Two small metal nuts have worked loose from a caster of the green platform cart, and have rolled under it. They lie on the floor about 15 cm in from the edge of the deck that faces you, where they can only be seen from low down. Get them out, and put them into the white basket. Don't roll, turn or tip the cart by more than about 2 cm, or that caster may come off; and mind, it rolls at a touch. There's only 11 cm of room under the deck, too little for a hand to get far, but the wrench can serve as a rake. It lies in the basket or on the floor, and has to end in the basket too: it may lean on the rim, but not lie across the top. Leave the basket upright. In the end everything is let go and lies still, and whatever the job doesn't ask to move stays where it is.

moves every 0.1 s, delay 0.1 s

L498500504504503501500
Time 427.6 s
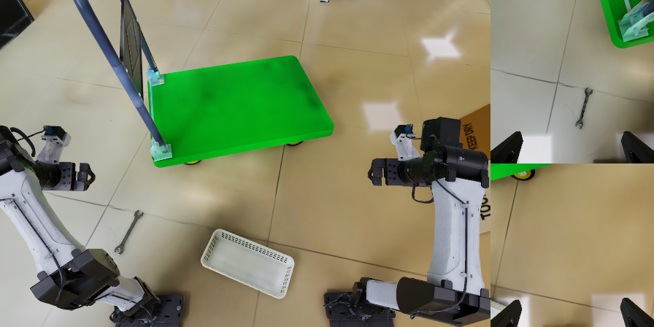C556 R598658347498589546600503499095 L391654342499588548600502499095

L497500509509505503500
L497509507513508503500
L497512502517511504500
L499524492519513504493
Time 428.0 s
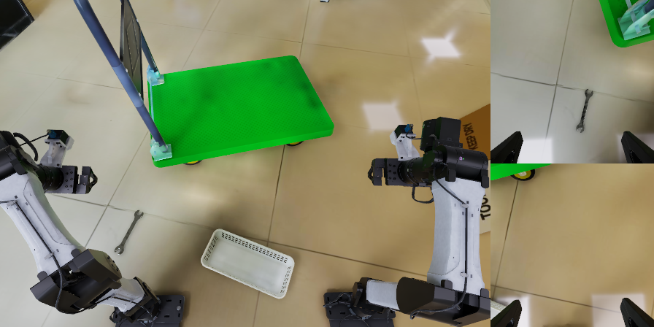C556 R598658347498589546600503499095 L390660342502586551600501496095

L501533487520515505493
L503546481520517505491
L502551479521518506494
L500557477522519507491
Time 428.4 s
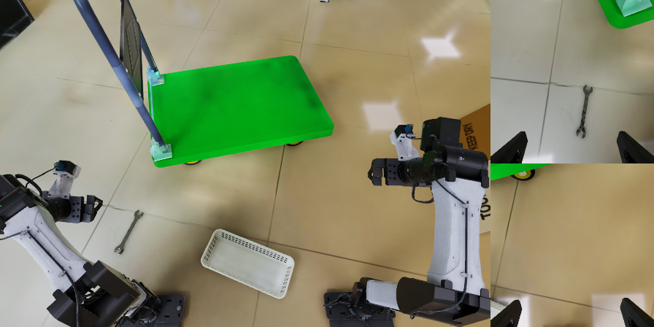C556 R598658347498589546600503499095 L391679332508580560599500487083

L499561475522520508494
L499564473521519508492
L499566472520518507494
L502560474518513503493
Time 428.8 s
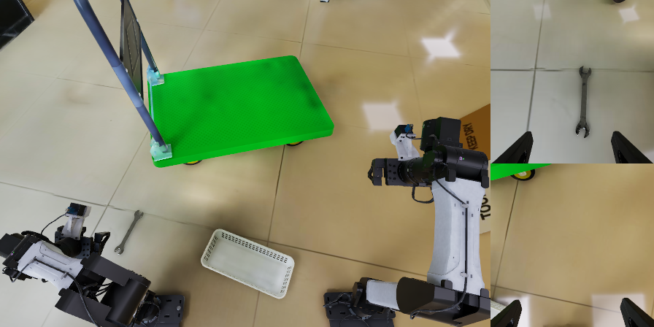C556 R598658347498589546600503499095 L392704319516571568597500477073

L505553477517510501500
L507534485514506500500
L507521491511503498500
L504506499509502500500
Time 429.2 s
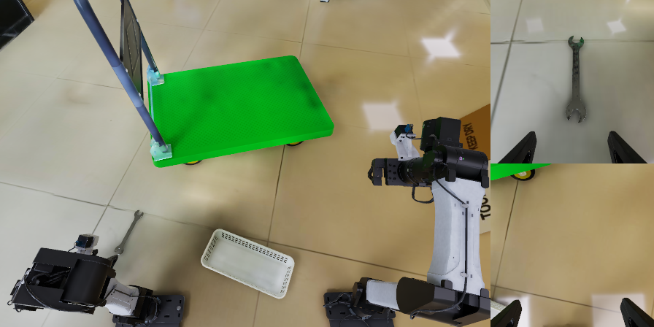C556 R598658347498589546600503499095 L393721311523564573596498472069

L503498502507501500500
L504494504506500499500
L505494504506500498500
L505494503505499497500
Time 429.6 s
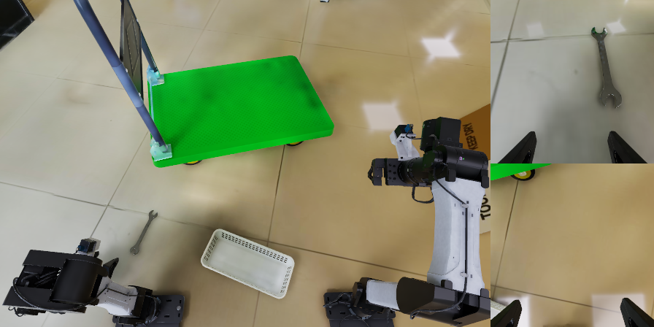C556 R598658347498589546600503499095 L393722311522563574596501471069

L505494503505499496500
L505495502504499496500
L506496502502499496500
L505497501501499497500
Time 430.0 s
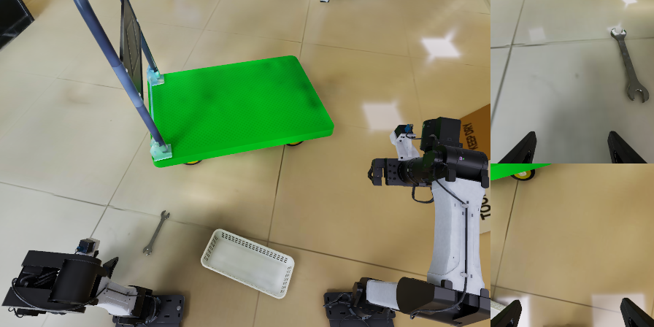C556 R598658347498589546600503499095 L393721311522560577596501471069

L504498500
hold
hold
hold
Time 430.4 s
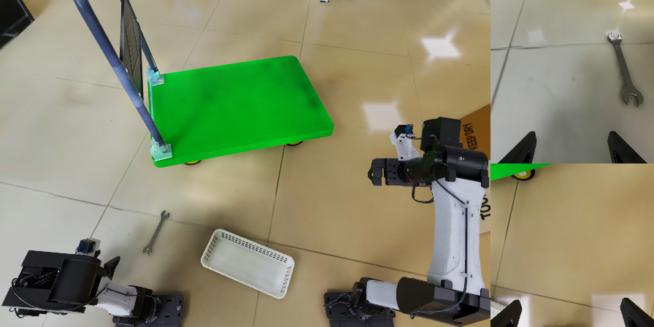C556 R598658347498589546600503499095 L394721311524559577596499471069

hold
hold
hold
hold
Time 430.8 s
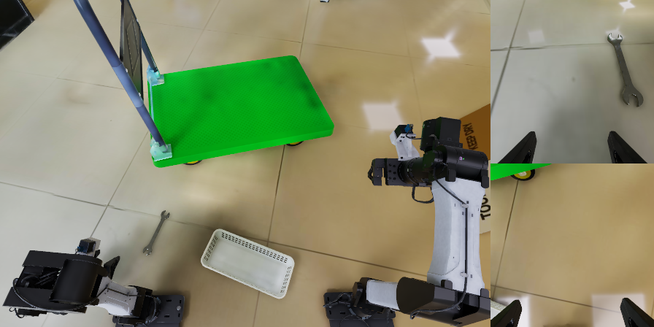C556 R598658347498589546600503499095 L394721311523559577596500472069

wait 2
L506500499499500499500
L514500499
L532498499499500497500
L547497498498499496500
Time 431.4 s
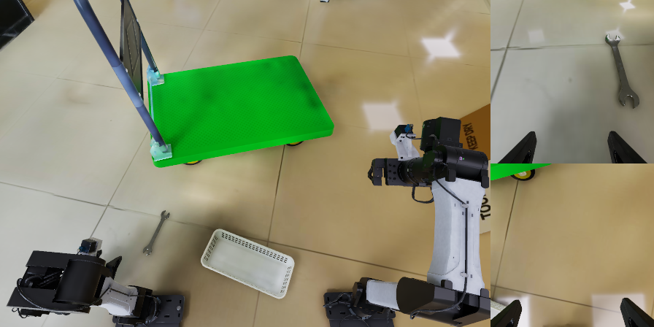C556 R598658347498589546600503499095 L398720311523559577596499472069

L554498498498500497500
L554500498
L540502499499502500500
L528503500499502501500
